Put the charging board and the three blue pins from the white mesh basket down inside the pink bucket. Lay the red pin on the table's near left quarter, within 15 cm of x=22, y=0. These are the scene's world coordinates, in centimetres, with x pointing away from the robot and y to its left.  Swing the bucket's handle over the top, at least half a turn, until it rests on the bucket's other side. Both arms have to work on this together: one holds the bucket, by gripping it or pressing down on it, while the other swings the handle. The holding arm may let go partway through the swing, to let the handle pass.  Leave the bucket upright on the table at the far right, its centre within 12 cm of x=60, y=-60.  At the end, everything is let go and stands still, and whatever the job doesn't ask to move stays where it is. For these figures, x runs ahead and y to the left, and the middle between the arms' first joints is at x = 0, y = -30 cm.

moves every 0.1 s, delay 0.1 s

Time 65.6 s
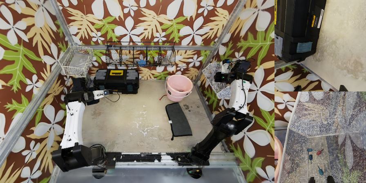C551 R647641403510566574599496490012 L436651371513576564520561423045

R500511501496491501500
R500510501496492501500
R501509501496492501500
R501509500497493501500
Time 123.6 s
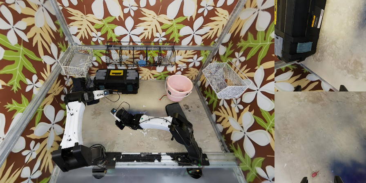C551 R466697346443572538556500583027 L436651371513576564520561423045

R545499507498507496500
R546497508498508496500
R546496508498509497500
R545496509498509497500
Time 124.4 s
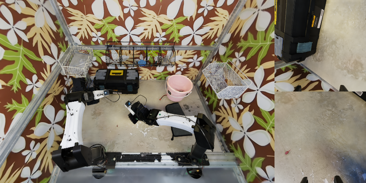C551 R491683353449571548567499574027 L436651371513576564520561423045

R545500507496509496500
R545500506496509496500
R545501506496509496500
R545502505496509496500
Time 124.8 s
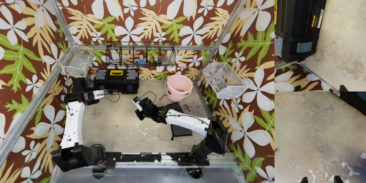C551 R504676356452570553573499568027 L436651371513576564520561423045

R545502505496509496500
R545503506495509496500
R545503506495508496500
R544503505495508496500
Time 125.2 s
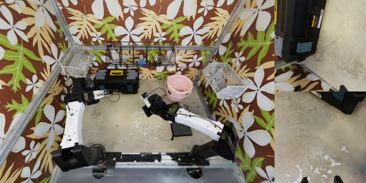C551 R517669360457569558580499561027 L436651371513576564520561423045

R542504503495507496500
R540504502495506496500
R540504502494505496500
R540504503494505496500
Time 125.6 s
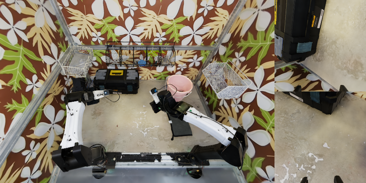C551 R530662363463568563586499552027 L436651371513576564520561423045

R538501503494505497500
R536498504495504498500
R535493505496504499500
R535490506496504500500
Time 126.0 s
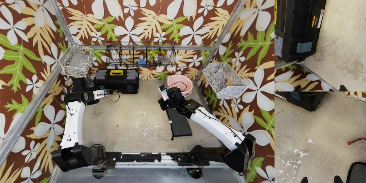C551 R544659365470570565590498544027 L436651371513576564520561423045

R534490506496504500500
R533491505496504500500
R532492505496503500500
R532492505496503500500
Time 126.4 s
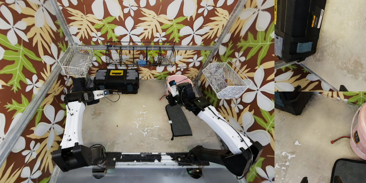C551 R558652369475569568593498536027 L436651371513576564520561423045

R532491506496503500500
R531491506496503500500
R531491506496503500500
R531492507496503501500
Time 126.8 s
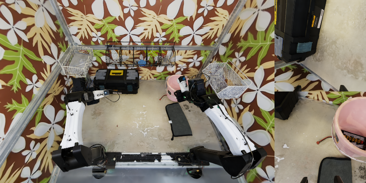C551 R570645371481568571596498528027 L436651371513576564520561423045

R531495508495503501500
R531497510494503501500
R530499511493503501500
R530499512494503502500
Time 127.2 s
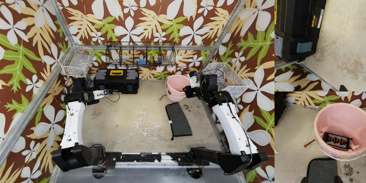C551 R583637373487567574598497519027 L436651371513576564520561423045

R530499512494503502500
R530499514495503503500
R529499516495503503500
R530501519496504503500
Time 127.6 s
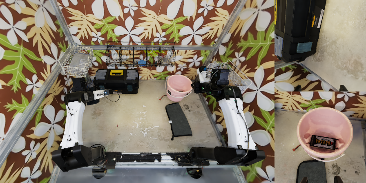C551 R596631376494566575599497511027 L436651371513576564520561423045

R530502521496505503500
R531503523497506503500
R531503525497507503500
R532504526498507503500
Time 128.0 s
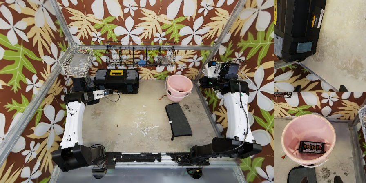C551 R608626381501565576600497502027 L436651371513576564520561423045

R533504527498508504500
R535505527498508504500
R535506528498509504500
R534511529498508505500
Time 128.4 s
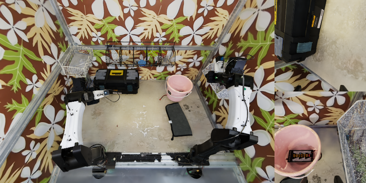C551 R619622388508562578600496492027 L436651371513576564520561423045

R533515529498507505500
R533522531498505506500
R532525533498504506500
R530529536499501507500
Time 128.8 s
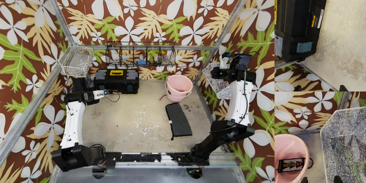C551 R630622394514562578599497485027 L436651371513576564520561423045

R528530539500499507500
R526533539501497507500
R524534539501495507500
R519536535500494506500
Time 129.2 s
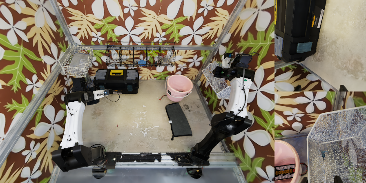C551 R639628402513562577598501482027 L436651371513576564520561423045

R515534531500493505500
R509530524499493504500
R506527519499493504500
R505527516498493503500
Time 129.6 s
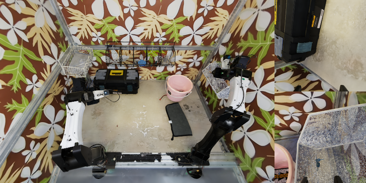C551 R644635408508563577599504486027 L436651371513576564520561423045

R505528514498494503500
R505530514497494503500
R504529513497495504500
R504531512496495504500
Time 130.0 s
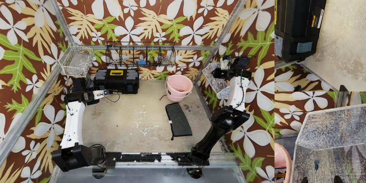C551 R645637409506564577599504489027 L436651371513576564520561423045

R503531511496495504500
R503530510496495504500
R502529510496496504500
R502528509496496504500
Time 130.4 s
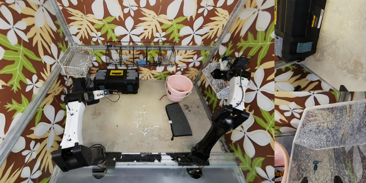C551 R645639410504565576600503492027 L436651371513576564520561423045

R502527509497497504500
R502525508497497504500
R502525508497498505500
R502525508497498505500
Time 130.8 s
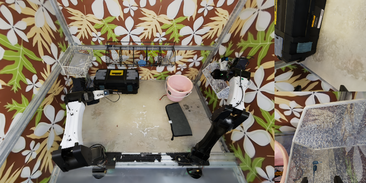C551 R645640410504565576600503493027 L436651371513576564520561423045

R501525508497498505500
R501524507497498504500
R501519505497499503500
R500508503
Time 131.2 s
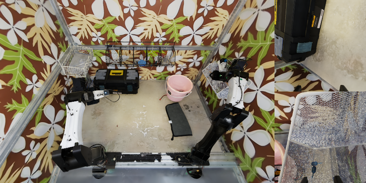C551 R646646412500567575600506494027 L436651371513576564520561423045

hold
R500495500
R500496499
R500496499
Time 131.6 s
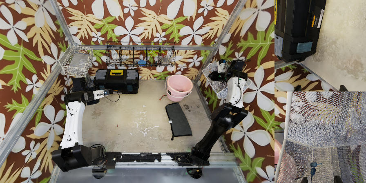C551 R646647413499567574600507495027 L436651371513576564520561423045

R500496499
R500496499
R500496499
R500496499
R500496499
R500496499
R500497499
R500497499
R500498499
R500498499
R500498499
R500498499
R499499501500499500500
R499500503501497500500
R498503508501494500500
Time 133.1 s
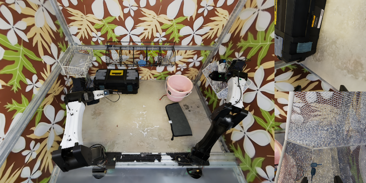C551 R646646413500567575600507495027 L436651371513576564520561423045

R497510512500491501500
R497514512499492501500
R497524510496492502500
R496528507495492503500
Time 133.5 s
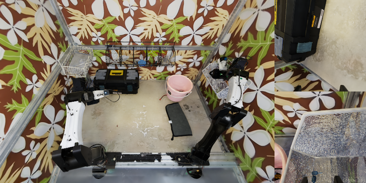C551 R646643415497563577600505500027 L436651371513576564520561423045

R496524507496493502500
R497524505495494502500
R497524503494494502500
R498523503494495502500
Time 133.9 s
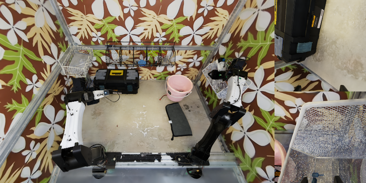C551 R645646416494565576600505504027 L436651371513576564520561423045

R497524502494495502500
R498524501494496503500
R498521501495497503500
R498519502496497503500
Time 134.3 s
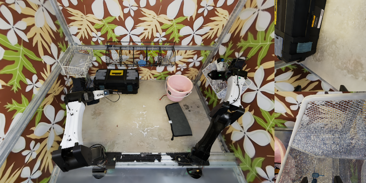C551 R645647417492566574600504507027 L436651371513576564520561423045

R498518502496498502500
R498518502496498502500
R498518502496498502500
R498516502497498502500
